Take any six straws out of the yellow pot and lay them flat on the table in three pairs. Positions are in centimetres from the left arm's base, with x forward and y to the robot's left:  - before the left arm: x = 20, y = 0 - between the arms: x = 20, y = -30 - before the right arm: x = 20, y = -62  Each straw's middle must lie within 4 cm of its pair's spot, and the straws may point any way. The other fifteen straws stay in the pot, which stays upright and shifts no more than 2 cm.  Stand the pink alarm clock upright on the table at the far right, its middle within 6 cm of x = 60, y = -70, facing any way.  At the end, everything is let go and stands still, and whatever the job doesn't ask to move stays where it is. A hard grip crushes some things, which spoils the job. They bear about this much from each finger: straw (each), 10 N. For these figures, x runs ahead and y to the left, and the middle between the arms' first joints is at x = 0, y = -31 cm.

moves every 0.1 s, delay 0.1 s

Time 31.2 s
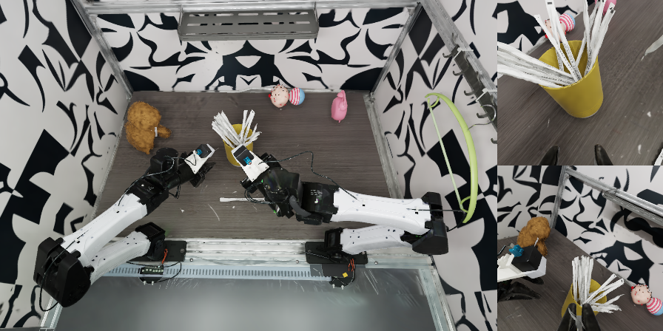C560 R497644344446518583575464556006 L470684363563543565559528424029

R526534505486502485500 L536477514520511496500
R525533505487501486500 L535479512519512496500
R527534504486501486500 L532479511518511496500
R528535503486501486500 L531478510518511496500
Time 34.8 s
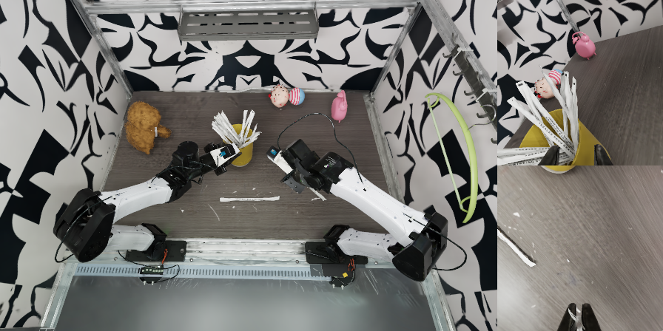C560 R534685351489585551559465572006 L489680370578523558542549423029

R504505502496501498500 L502501502500498499500
R508509503492502496500 L504501505501496499500
R515517505486503492500 L506501507501494499500
R519522503482503490500 L506500510502492498500
R522526502479503488500 L506497514502491497500
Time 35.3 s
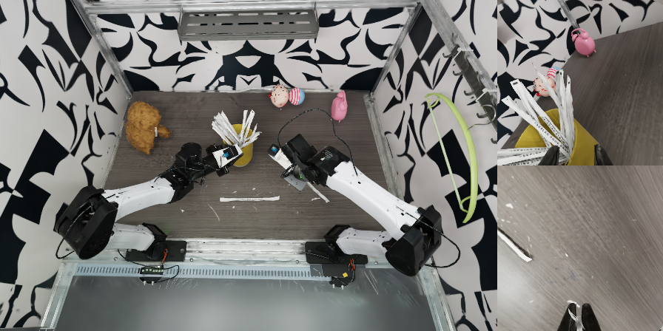C560 R537689354496591541561469573006 L491682371576525560543550425029

R523529500477502488500 L507496516502491496500
R522529499477502488500 L508495517502493496500
R522529498478502489500 L509495516502495496500
R521527497479501490500 L508495514502496496500
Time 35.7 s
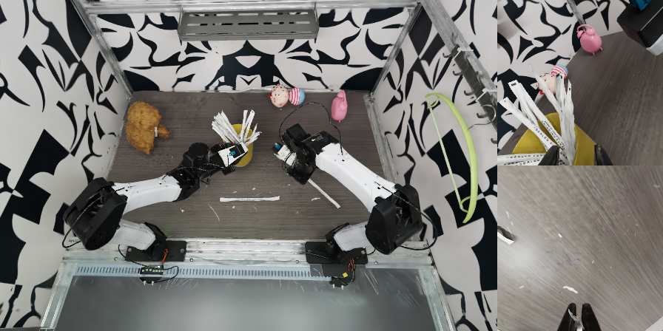C560 R544698357509598520562479576006 L494683374573524564547550427029

R521526496480502490500 L508496512501497496500
R520525496480502491500 L507496510501498496500
R518524495481501491500 L506496509501499496500
R517522494482501492500 L504496506501499497500
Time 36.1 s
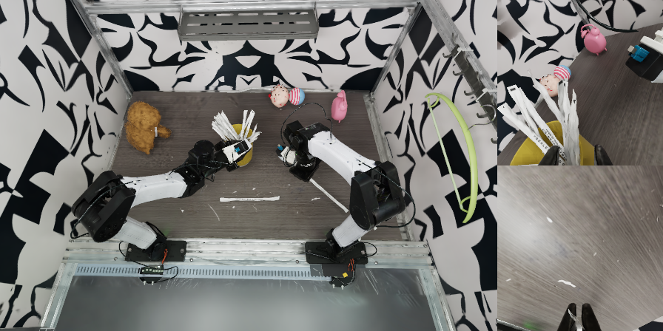C560 R550707358518598501563488577006 L497683377572523565548550428029

R516520493483501492500 L502496504501499497500
R514518493484501492500 L501496502501499497500
R513517492484501493500 L501497502
R511516491485501493500 L501498502500499497479
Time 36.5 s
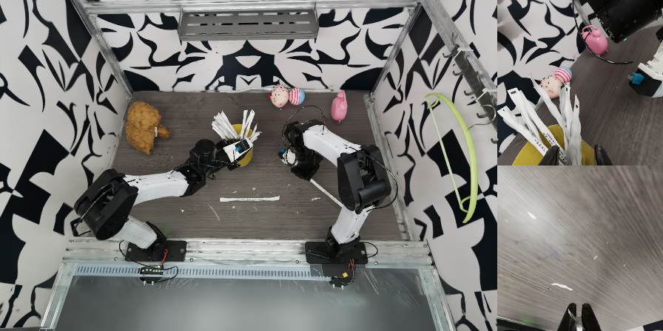C560 R553714359523596487564495577006 L497682378572522565549551429029

R511515490486502494500 L501498502500499498479
R509509489489501495500 L500499501500499498489
R508507488492500496500
R506506488494500497500
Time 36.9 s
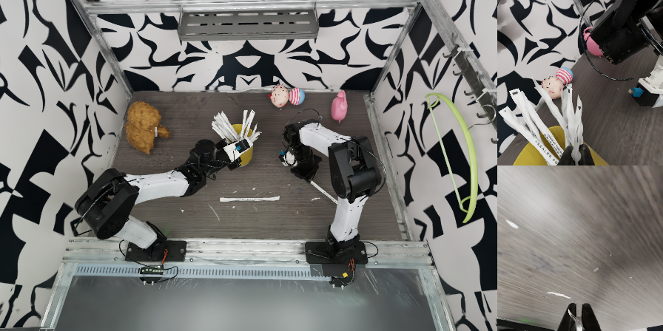C560 R554718360526594480565499576006 L497682378572521566550550429006

R506508488494500497500
R506510488494500497500
R506512488494500497500 L500502499
R506513488494500497500 L500502499
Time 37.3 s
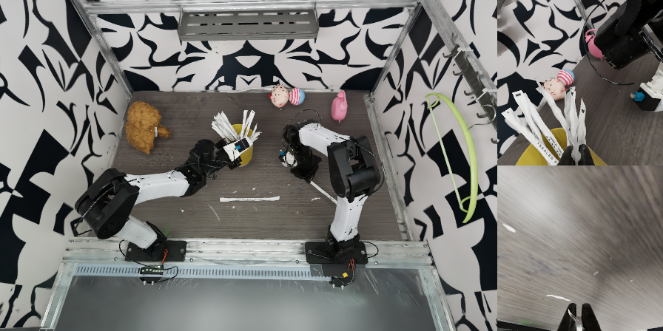C560 R554720360526594479565499576006 L497681378572520566551550430006

R506513488494500497500 L500502499
R506510488494500497500 L499502500
R506507487495500497500 L499502500
R506505487495500497500 L499502500
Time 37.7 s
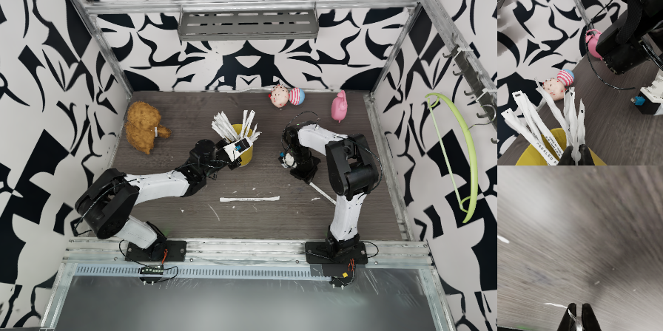C560 R554722360526594479565499576006 L498681378572520566551550430006

R507504487495500497500 L499502500
R507504487495500497500 L499502500
R507504487495500497500 L499502500
R506503489495500498500 L499502500
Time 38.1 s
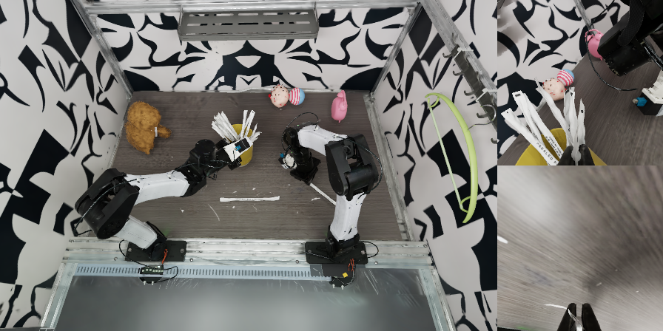C560 R554723358527594477565500576006 L498681378572520566551550430006

R504501493497500498500 L499502500
R503500496 L500502500
R503500496 L500502500
R503499496 L500502500
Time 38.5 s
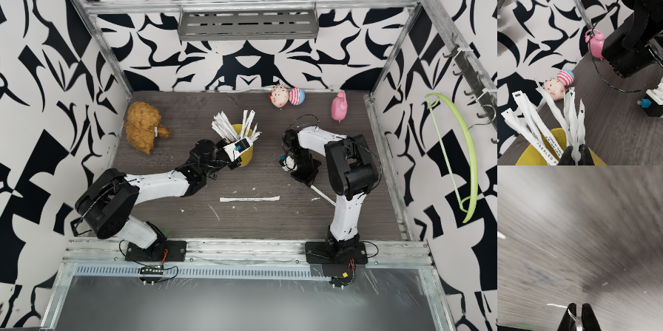C560 R555723358527593476565500576006 L498681378572520566551550430006

R502499497 L499502500
R501499498 L500502500
hold
hold
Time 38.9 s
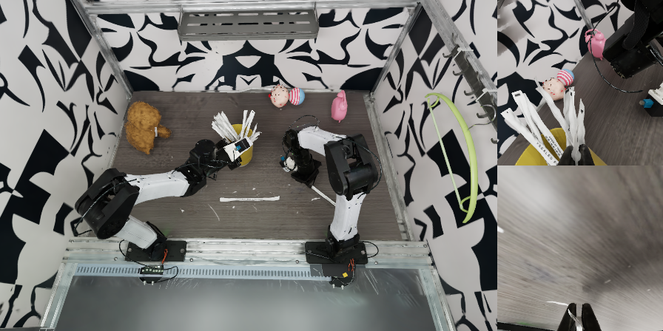C560 R555723357528593475565501576006 L498682378572520566551550430006

hold
R500500500500500500514 L499500500
R500500500500499500514
R500500500500499500509 L500494498499500500500
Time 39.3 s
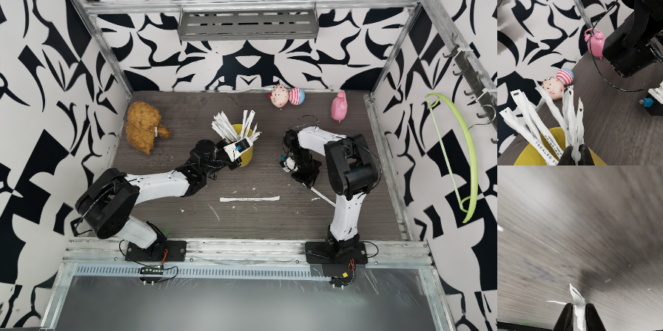C560 R555723357528593475565501576019 L498682378572521566551550429006

L502487496498500499500
R500491500 L504478496497499499500
R500482500 L507469496496499498500
R498478501504503502509 L510462496496498497500
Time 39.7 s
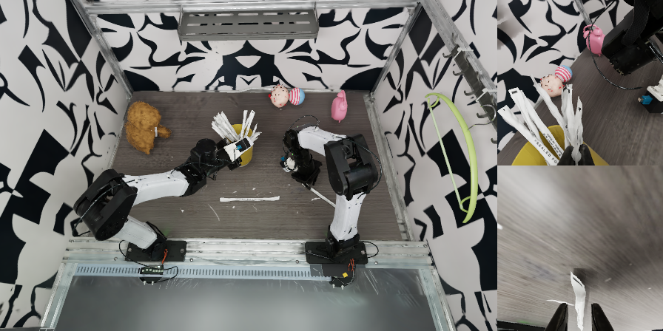C560 R556722356529592473565502576020 L498680378571524566550548428006

R494475505510506505509 L510460496496498497500
R489473506515509507500 L510463494497498498500
R484473505518511509500 L509466492499498499500
R481477503518513509500 L509468490502499499500
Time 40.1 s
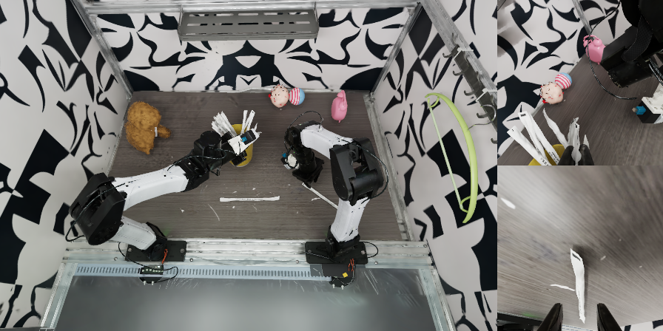C560 R555715357526595481569496572028 L503671376571526565551546427006

R478480503518514510500 L509467489504500499500
R474482506519514511500 L509464489506500499500
R473482508520515512500 L510460488508501499500
R471482509520515513500 L511457488508501499500
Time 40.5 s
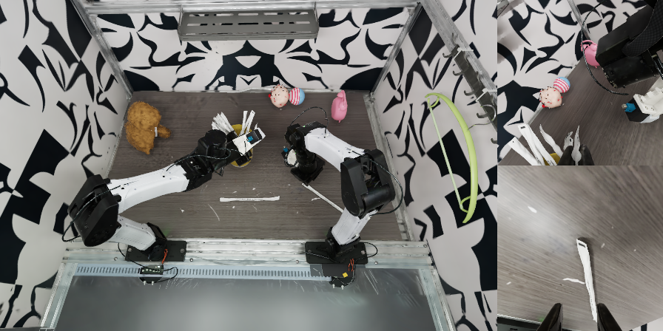C560 R551710355519598492577490563028 L507666373571526565549548427006

R470481511520515513500 L510456488507501498500
R469480511521516514500 L511452488506500498500
R469480511521516514500 L511448486505499498500
R470481511520515514500 L512445484504499498500
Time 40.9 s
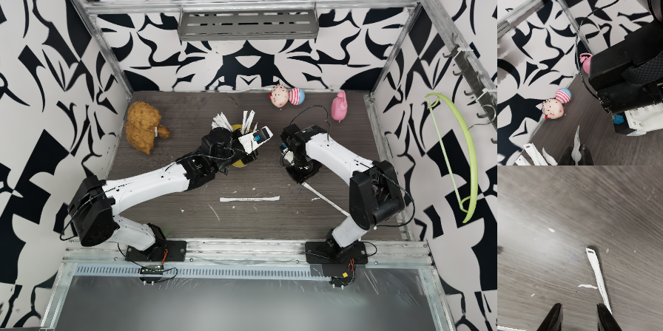C560 R545706355512599507585486551028 L512656369573523565547551428006

R470481512519514513500 L512445484503499498500
R474484513517512512500 L508456488
R474482513518513512500 L504466490498498502500
R473479514520514512500 L501477492495498505500
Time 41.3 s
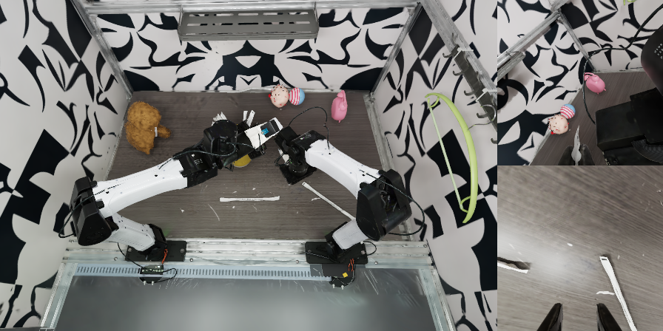C560 R538703356506598517591487540028 L516641364574519565548552430006

R470476514522515513500 L491489496492497509500
R469475515523516514500 L480500499489497511500
R472476516522516514500 L468515501487497512500
R475477516521515513500 L460523501486498513500
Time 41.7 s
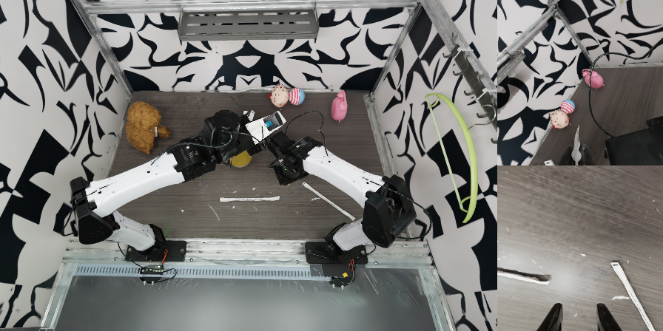C560 R531699355503595531595488528028 L514639363570531564545551427006

R477478516520514513500 L455523500486498511500
R478478515519512512500 L455519496487499509500
R479477515519512513500 L458520494488500507500
R479476515519511513500 L459525494487501508500
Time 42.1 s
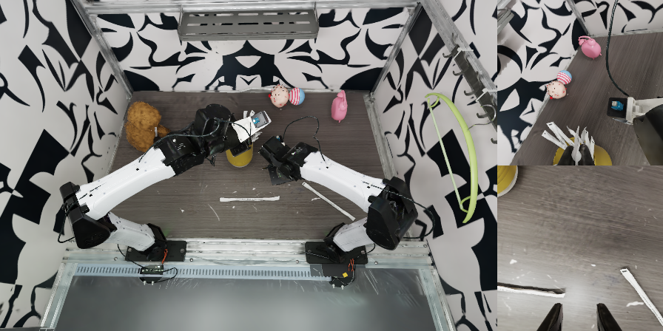C560 R527697356502591541598490518028 L500646366562547563542547423006

R482477514516510512500 L468523494489501506500
R481477513516509512500 L470523493490502506500
R480477513516510512500 L469523492491502506500
R478475513518510513500 L463524494490501507500
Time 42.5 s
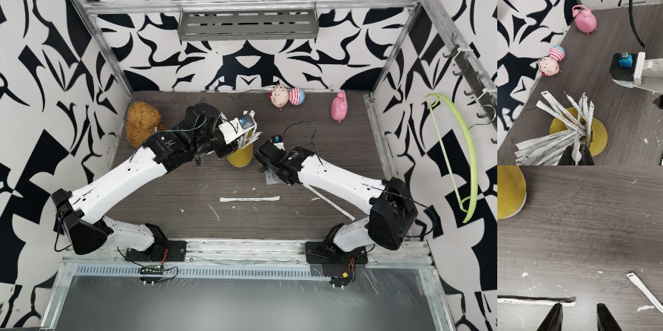C560 R524695357502587549599492510028 L490655366557559558540542418006

R481477513516509512500 L470518494492501505500
R481477514516509512500 L471519492492501506500
R480477513516510512500 L471522491491501506500
R478476512517510513500 L465526492490500507500
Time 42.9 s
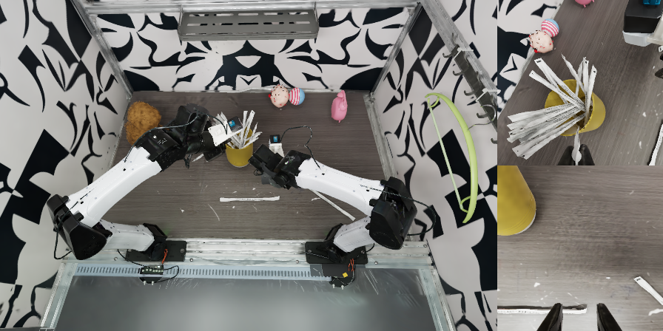C560 R520693357502582557600496503028 L481663367550568553539537416006

R480478512515509512500 L471520492492501505500
R480477514515509513500 L472521490492501506500
R479476514516509513500 L473522489491501506500
R476474513517509514500 L468526489490500507500
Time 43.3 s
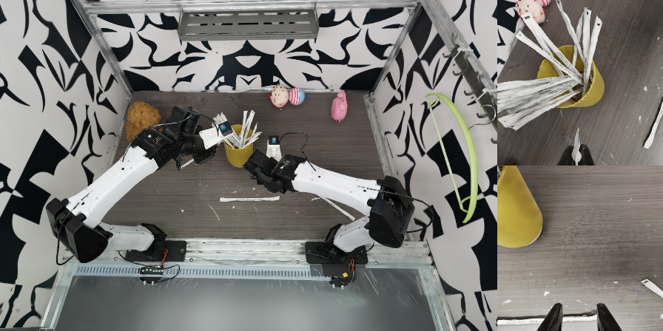C560 R518691358503577564600499497028 L471671367543577548539532414006

R478475512516508513500 L473521490491500505500
R479474513516509513500 L474522487490500506500
R479472513517510514500 L474524486490500506500
R477471513517510515500 L470530485488499508500
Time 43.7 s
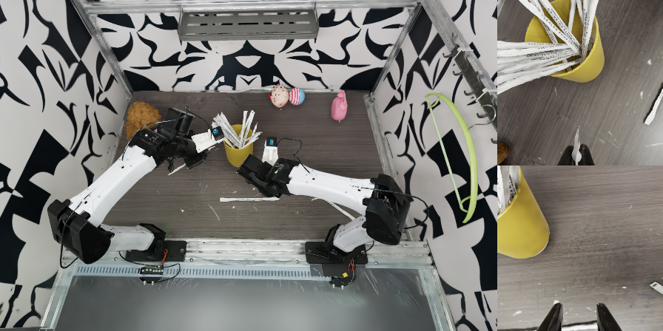C560 R514690358504571570600503492028 L462679366535584542540527412006

R479473512515509514500 L476525487490499506500
R480472512516509515500 L477525486489499507500
R479472511517509515500 L476528485488499508500
R478472511518510515500 L472536484486497509500
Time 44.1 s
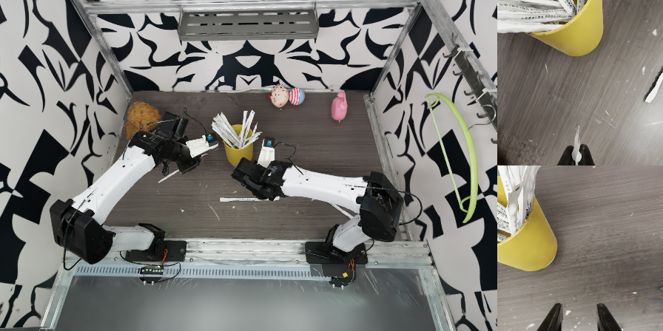C560 R511688359505565576599508486028 L454687364527590534541522411006

R481474510515508514500 L478528486488498508500
R481473511515509514500 L478528485488497508500
R482472511516509515500 L477529485488497509500
R480473510517510515500 L473534483486496511500
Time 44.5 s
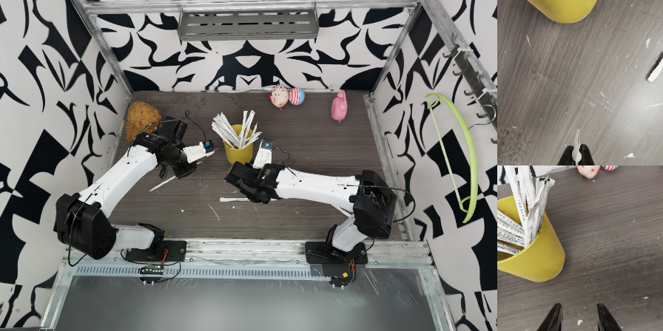C560 R508686361508558581597514481028 L448696361519595525542515411006

R480474510519511516500 L472539482484496512500
R480473511519511516500 L474538483484495512500
R482473510518510516500 L478532484486496510500
R484472511519511517500 L482528486487496509500
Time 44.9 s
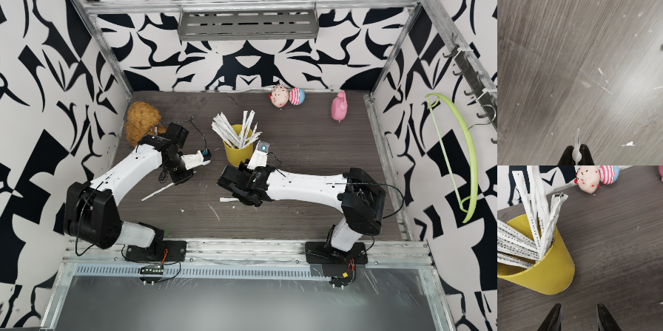C560 R504685362511549586595521476028 L441709357506599510545507411006

R485473510518511516500 L485524489489496508500
R485475510518510516500 L487522490490496508500
R488477507514507514500 L490514491493497506500
R490478507514507513500 L492511492494497505500
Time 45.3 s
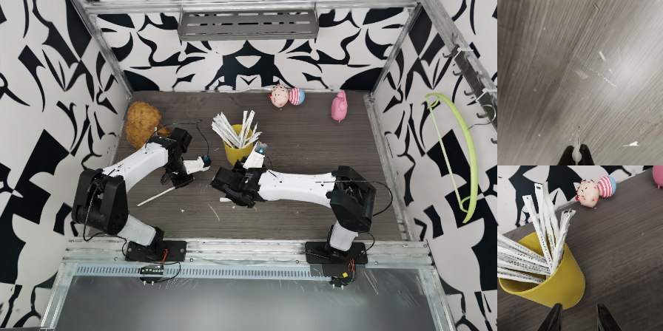C560 R502683364515540590591530471028 L438716356498600502546503411006

R490478507514507513500 L494510492494497504500
R489479508514507512500 L496512492493498504500
R489480506513506512500 L496511491494498503500
R491480508513507512500 L497506492496498502500
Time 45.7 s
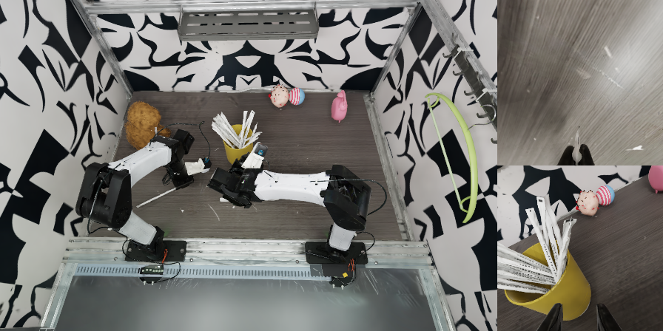C560 R501682365519534592588535469028 L437719356495600499547501412006

R493480509513507513500 L497502492497498502500
R494482509512507512500 L498501493497499501500
R495482510512507511500 L497501493497499501500
R495482510512507511500 L497501492497499501500
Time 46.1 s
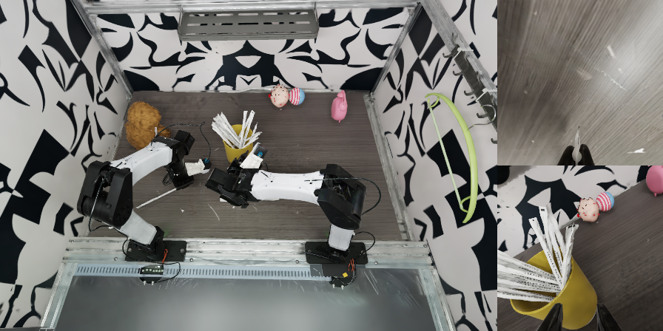C560 R501682367522529593586540468028 L437719356495600499548501412006

R495483508511506510500 L498501492497499501500
R496483506510505510500 L498500493497499501500
R495483505508503509500 L498500495
R495483504507503508500 L499499497
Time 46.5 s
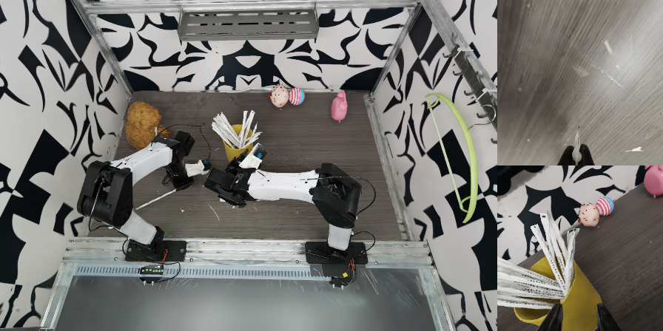C560 R500681368524526594583544467028 L436720354494600497549500413006

R495484504507502508500
R496484504506502507500
R497488503505502505500
R498490502504501504500
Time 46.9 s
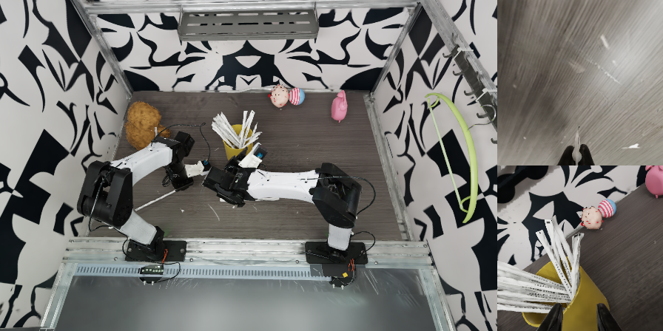C560 R499679368524523594581549467028 L436720354494600496549499413006

R499494502502501503500
hold
hold
hold
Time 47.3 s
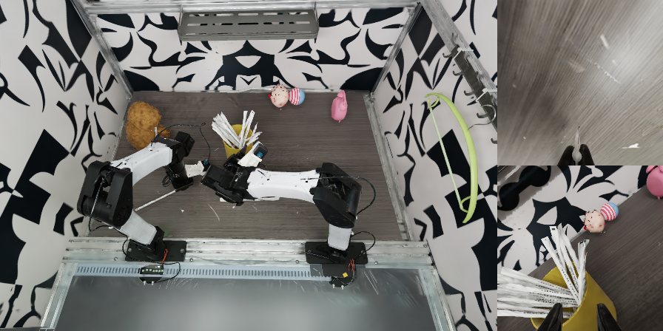C560 R499677369524522595579552468028 L436720354494600496549499413006

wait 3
R501502505500498500500 L501503502
R502503511500496499500 L501507503
R503506516499496499500 L501511503
R502504518499495499500 L501513503
R497502517498495501500 L500513501
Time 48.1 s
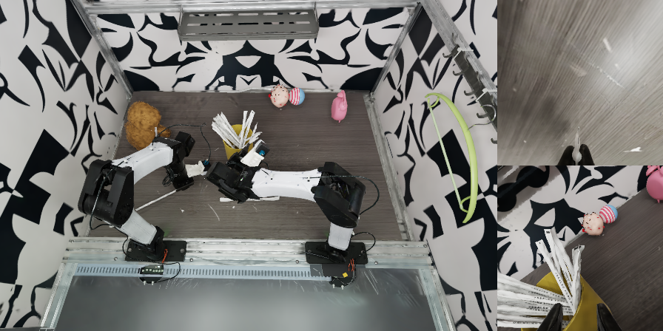C560 R502679373525521595580550468028 L436721354494600496549499413006

R497503515498495501500 L500513500
R497502513498495501500 L500510500501501500515
R498505511498495500500 L500507500501501500515
R498506508498495499500 L500505500501500500509
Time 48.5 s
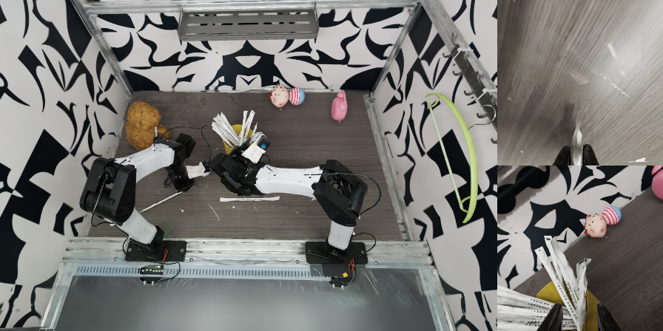C560 R502679378524521595580551468028 L436723355494600496549500413020

R497505507498495500500 L500504499
R496505504498495500500 L500498498
R496505502498496500500 L500492498
R497506500498496499500 L500483499501500498500
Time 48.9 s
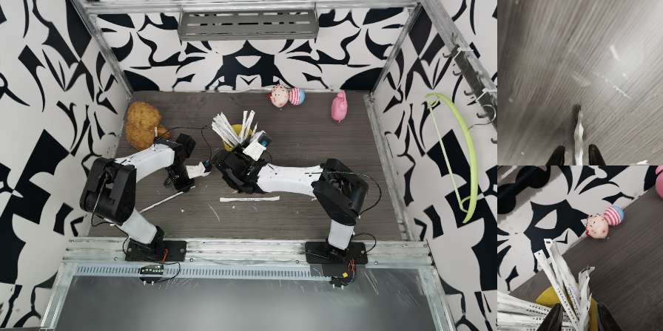C560 R502679380523520595580551469028 L436723355494600496549500413021

R497506499498496499500 L501475501503500496500
R497507499497496499478 L506468506507500491500
R498507499497496499478 L511465508508500488500
R498505499498497500490 L516466508508500485500
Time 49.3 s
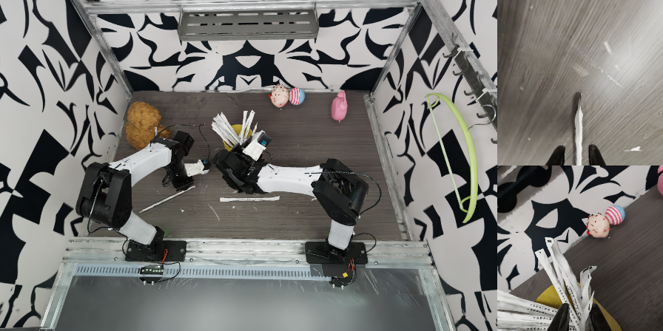C560 R502680380522521595581551470006 L437717355498600501550502413021

R499503499 L520467509508501484500
R499502499 L525468509509502483500
R499502499 L529468511509503483500
R499502499 L531468512510503483500
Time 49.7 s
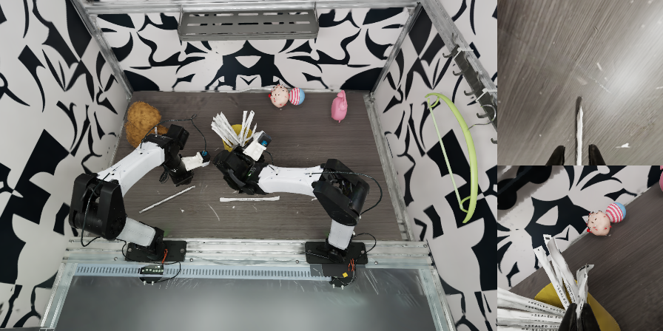C560 R502680380521522595581551471005 L442709358511599508550501413021

L532467514510503483500
R501495499498500498500 L534466515510502482500
R502489498497499497500 L535465516511501481500
R506478498496499496500 L536465518512501481500
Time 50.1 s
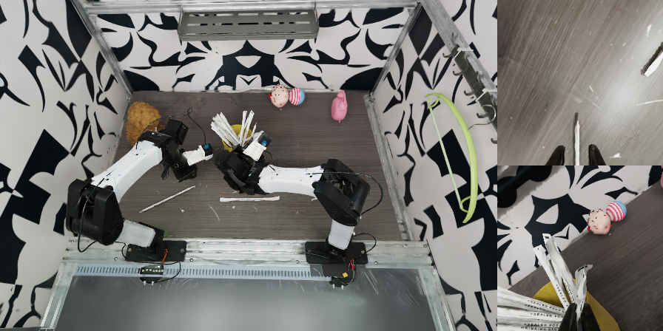C560 R502680380520523595582549471005 L449702360524596513549500413021

R510467498496499497500 L537464519512501481500
R515459498497500498500 L538462520513502480500
R520454499 L538461522513502480500
R523456495502502501500 L538460521513502480500
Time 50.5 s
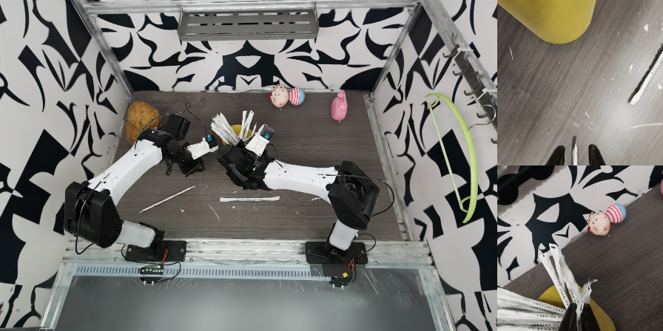C560 R505671379518527595583547471005 L458696364536591520549500413021

R525459492504503502500 L539459522514502480500
R525460490506503502500 L539458522514502479500
R526461490506504502500 L539458522514502479500
R527461490505504500500 L538458522514502479500
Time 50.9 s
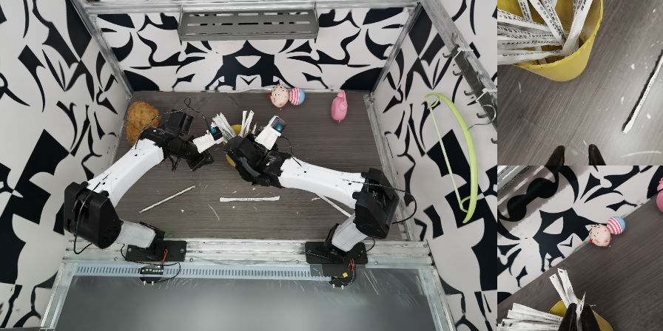C560 R511658376516525596581552473005 L467689368549583526549499413021

R528460491503505499500 L538457522514502480500
R523467494503505498500 L531463518512502483500
R523462494503505498500 L530464518512502484500
R525460493502505498500 L529466518512502484500
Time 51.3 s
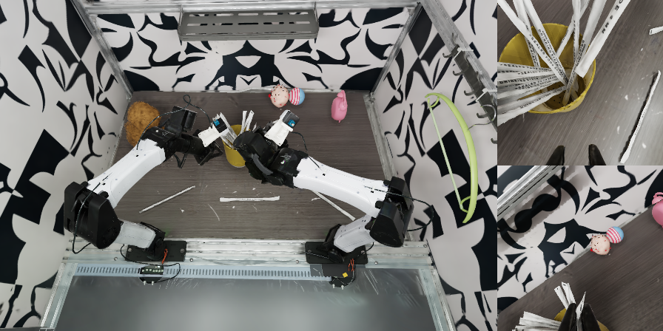C560 R517650373516524596581552473005 L474683372559574532549499413021

R525459493502505499500 L528468517511502485500
R525461493501503498500 L531468519512503484500
R523469493499500496500 L534467520512503483500
R521479494495496492500 L536467521513503482500
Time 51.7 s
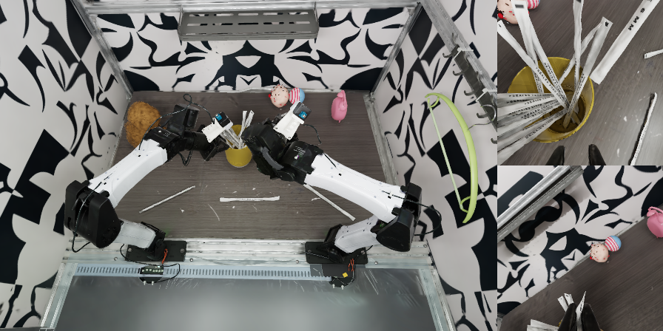C560 R523639371517524596581551473005 L481678376566566536549500413021

R518486495491491490500 L535467520513503482500
R516496495487488488500 L533470519513503482500
R514503495485485487500 L530473517512503483500
R512509495485484487500 L527479514511503485500
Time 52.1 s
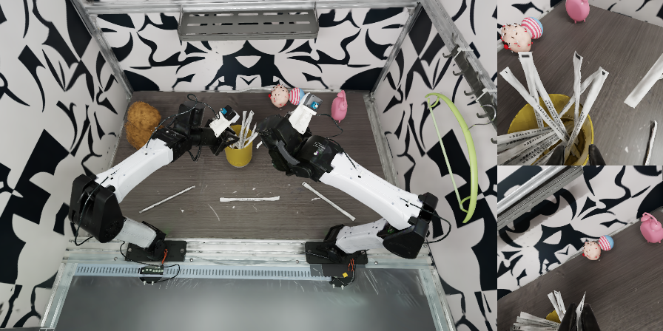C560 R529638370511533594588540476005 L489674380574554541548500412021

R509512495486485488500 L523483512509503487500
R505509496489488491500 L519485509508503490500
R502509496491490493500 L516485507508503491500
R501507498493492495500 L514486505507503492500
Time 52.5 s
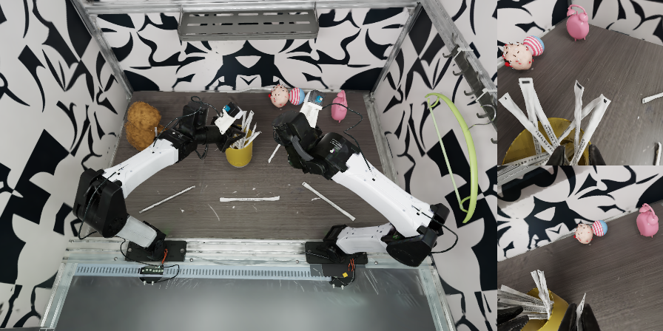C560 R532642369503546589594528483005 L493673383577547542548500412021

R503504498495494496500 L513488504507503492500
R504501499497496497500 L511490503506503493500
R504502499497496497500 L510491502506503494500
R504503500497496497500 L508490501505503495500
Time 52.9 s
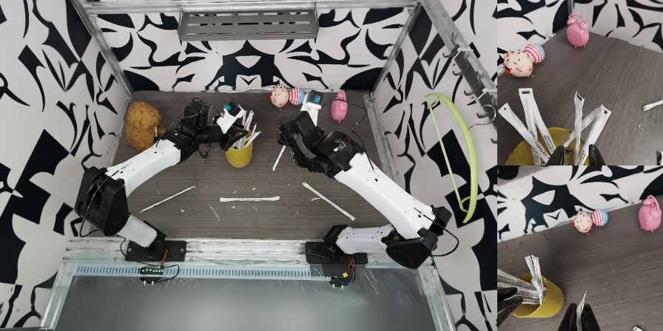C560 R533645368499552586596523487005 L495672384579544543548500412021

R504503500497497497500 L508490501505503496500
R502502500498498498500 L507491500504503496500
L507491500504503496500
R501498501 L506492500504502497500
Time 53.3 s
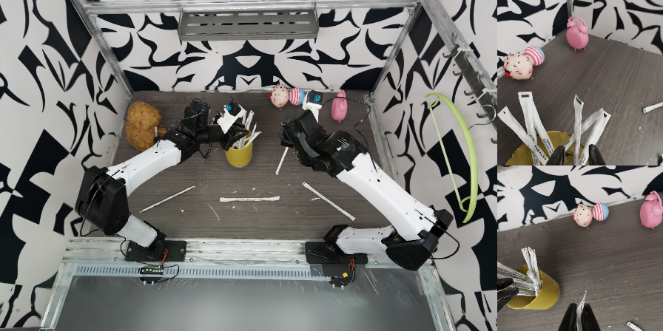C560 R533646367496555583597521491005 L496671384580542543547500412021

R502497502 L504494500503502498500
R502496503502502500500 L502497500
R502496503502502500500
R502496502
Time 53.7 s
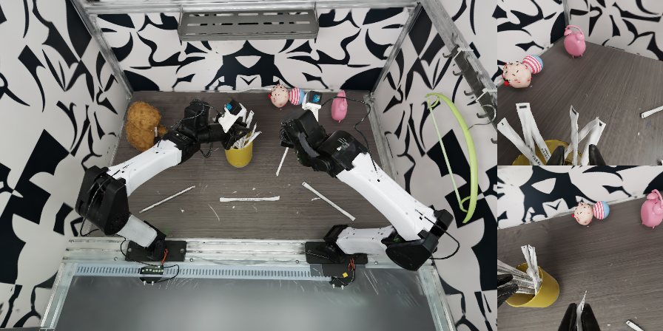C560 R533646367496555583597520491005 L497669384582539542545502411021

R502496502
R502496502
R501496502
R501497502
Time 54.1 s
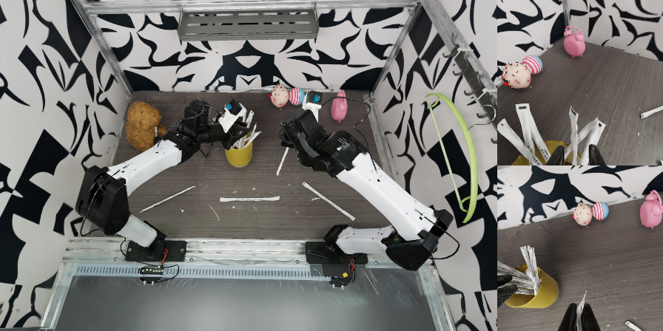C560 R534646367497555584598520490005 L497669384582539542545502411021

R500497502
R499497501
R499498501
R499498501
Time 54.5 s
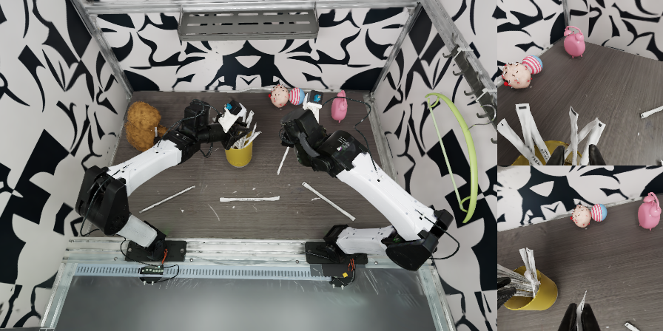C560 R534646368498554584597520489005 L497669384582539542545502411021

hold
hold
hold
hold
